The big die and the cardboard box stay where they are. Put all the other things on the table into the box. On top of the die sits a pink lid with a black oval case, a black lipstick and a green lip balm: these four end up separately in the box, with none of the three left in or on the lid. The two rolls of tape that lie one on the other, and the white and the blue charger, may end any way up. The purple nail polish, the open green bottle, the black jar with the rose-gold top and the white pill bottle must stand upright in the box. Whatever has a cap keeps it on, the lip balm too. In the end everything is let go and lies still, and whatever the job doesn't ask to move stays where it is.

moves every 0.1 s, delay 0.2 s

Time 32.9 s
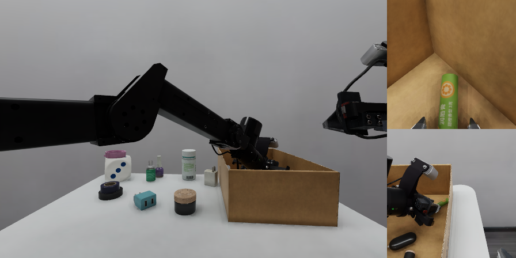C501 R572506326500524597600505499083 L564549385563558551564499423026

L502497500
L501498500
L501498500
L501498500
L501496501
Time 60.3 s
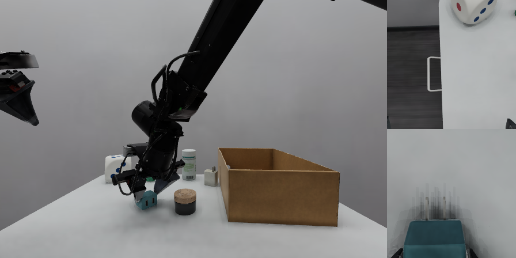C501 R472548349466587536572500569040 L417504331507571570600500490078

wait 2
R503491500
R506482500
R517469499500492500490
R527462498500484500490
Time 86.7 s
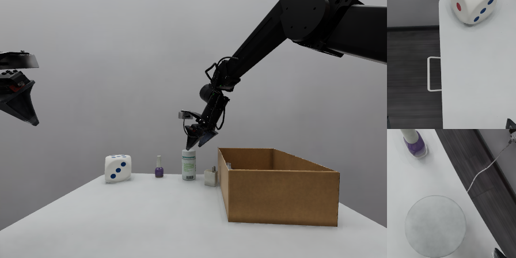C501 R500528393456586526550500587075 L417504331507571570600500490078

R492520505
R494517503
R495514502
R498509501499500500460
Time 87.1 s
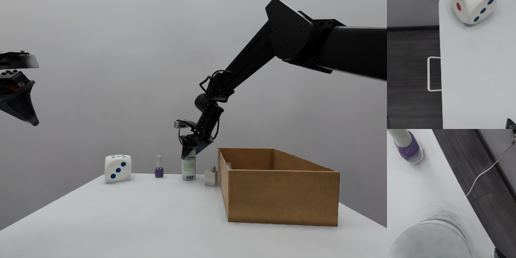C501 R497534395456586526550499587075 L417504331507571570600500490078

R500507500499500500460
R500505499499500500460
R500505499499500499460
R500504499499500499460
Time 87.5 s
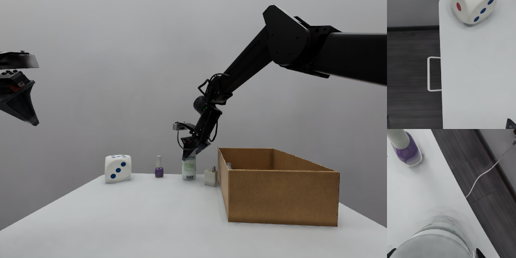C501 R496535396456586526550499587049 L417504331507571570600500490078

R501502498499500500460
R500502498
R500503498
R500503498
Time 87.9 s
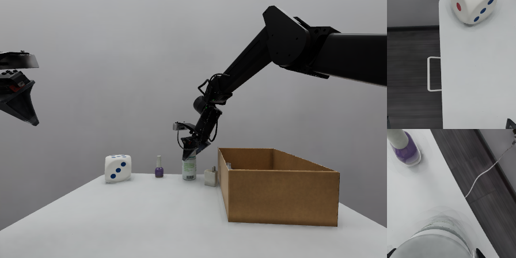C501 R496535396456586526550499587049 L417504331507571570600500490078

R500502498
R500502498
R500502498
R500502498
R500502499
R500502499
R500502498
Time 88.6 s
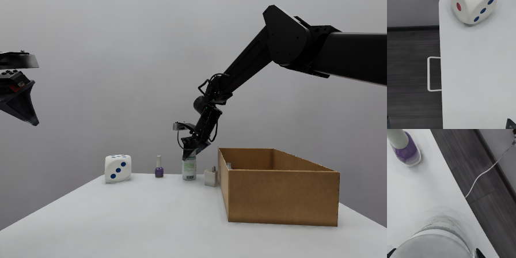C501 R496535396456586526550499587049 L417504331507571570600500490078

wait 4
R503493498
R506484498
R513466497
R517448501
R521430504503509501490
R527424505504518500490
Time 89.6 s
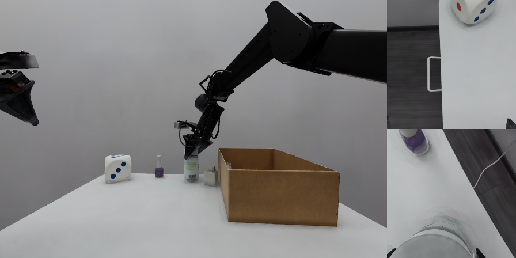C501 R500528393457587522550503586049 L417504331507571570600500490078

R539433503503529499490
R548441502503535499490
R558463503502538500490
R565481505503540500490
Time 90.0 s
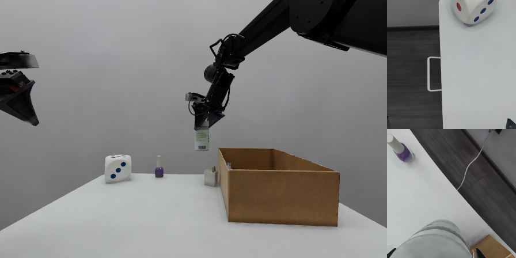C501 R512504393466587534573501568049 L417504331507571570600500490078

R569502507504541499490
R568512508505541499490
R560525509506537500490
R554534509506534500490
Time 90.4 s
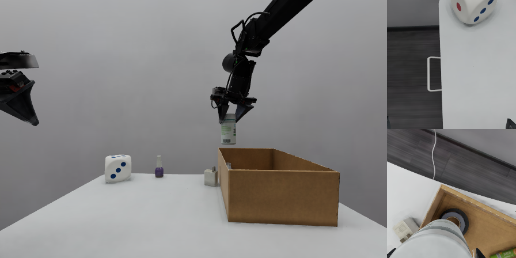C501 R537506391488589544597500525049 L417504331507571570600500490078

R536540510506524499490
R522540511507515499490
R508532513507507499490
R505527511506503499490
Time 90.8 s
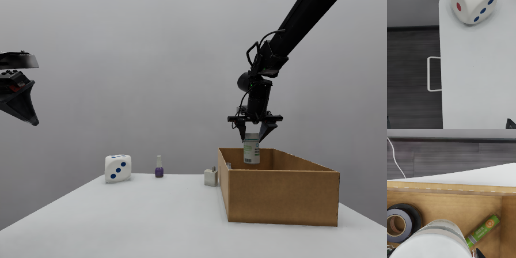C501 R551524390503589546600500494049 L417504331507571570600500490078

R504517512506502499490
R504512511505502498490
R503508510505502498490
R504506509504501498490
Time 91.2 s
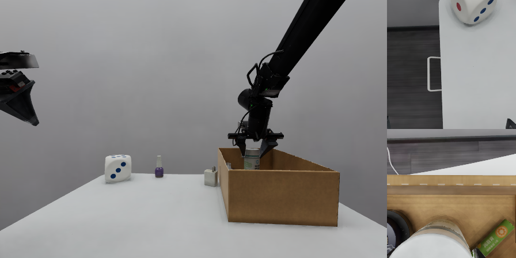C501 R551534390503588547600500493049 L417504331507571570600500490078

R505505507503501498514
R504505505502501498514
R503505504501501498512
R503498505
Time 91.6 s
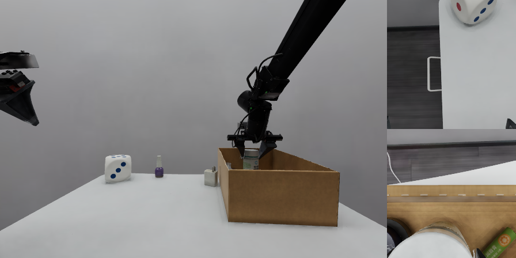C501 R551536391503587548600500493059 L417504331507571570600500490078

R504495506503501499500
R504495506503501499500
R503496505503501499500
R502497503
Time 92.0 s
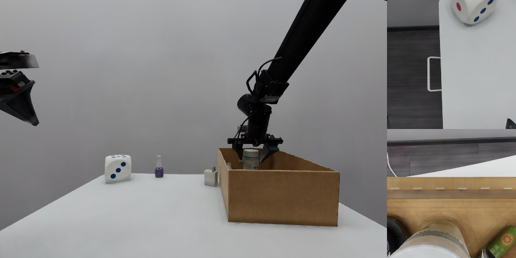C501 R551537392504587549600500492061 L417504331507571570600500490078

R501498502
hold
hold
hold
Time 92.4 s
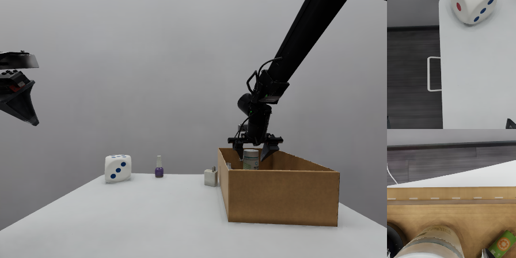C501 R552536392505586550600499492061 L417504331507571570600500490078

R499489500500499500500
R497479499500499501500
R497461499
R498450499
R487457497500496501500
R477470495500494501500
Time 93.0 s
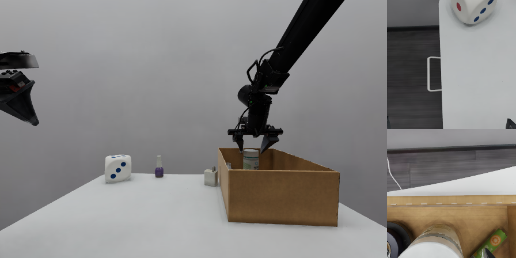C501 R552524393505586551600500492061 L417504331507571570600500490078

R453491494501488500500
R437501495503484500500
R426506497507479501491
R425510499508476501491
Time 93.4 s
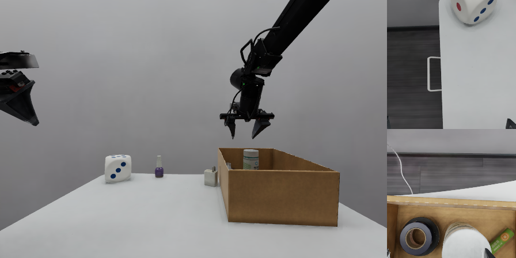C501 R537517392498584554600500504061 L417504331507571570600500490078

R424510499509474502490
R423510499509473503494
R422508499509474504493
R423507499509476504495
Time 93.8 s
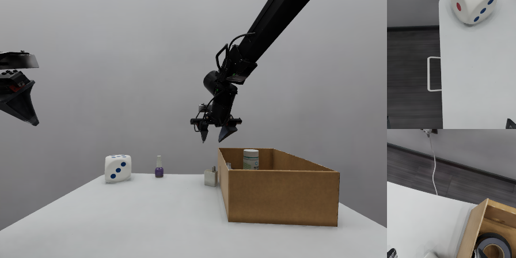C501 R509521391479578559594500534049 L417504331507571570600500490078

R432506498507481504500
R441505498505485503500
R459503499503490502500
R472502499502494502500
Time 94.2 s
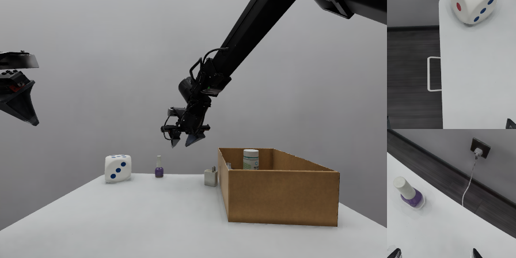C501 R484524391461572558583500556045 L417504331507571570600500490078

R486502500500497501500
R493501500
R497501499
R497502498
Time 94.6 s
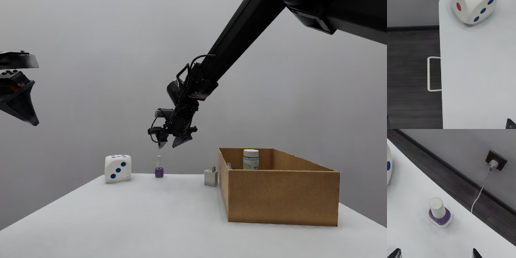C501 R478524391458570557580499560045 L417504331507571570600500490078

R497502498
R498501499
hold
hold
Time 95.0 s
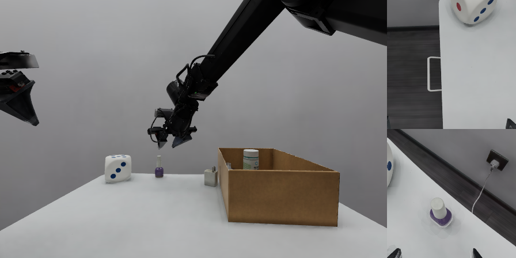C501 R477524391458571557580500560045 L417504331507571570600500490078

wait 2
R496506504
R493511509
R489518513
R486522516
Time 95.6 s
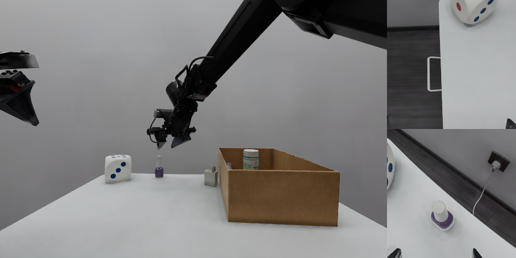C501 R476526393457570556580500560045 L417504331507571570600500490078

R487520515
R490518512
R493512510
R494510509
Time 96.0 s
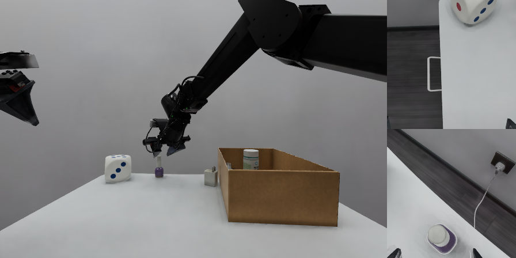C501 R471534398457571556580500561045 L417504331507571570600500490078

R496507507
R497506505
R499503502500500500460
R501500500500500500460
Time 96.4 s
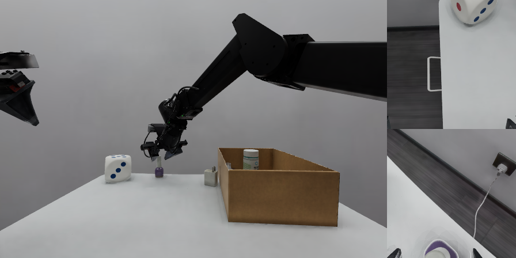C501 R469537401457571556580500561045 L417504331507571570600500490078

R501499500501500501469
R501497501501500501486
R501495501500500500487
R501494500500500500487
